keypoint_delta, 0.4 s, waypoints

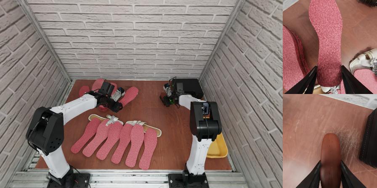R 197 755 559, -23 80 56, 93 1 37, 43. L -151 702 466, 31 87 38, 77 1 -64, 56. Camera 802, 1 78 63, 100 -1 0

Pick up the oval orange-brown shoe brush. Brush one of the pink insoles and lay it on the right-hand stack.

R500499501513498509487497498 L492489495482492547488484517
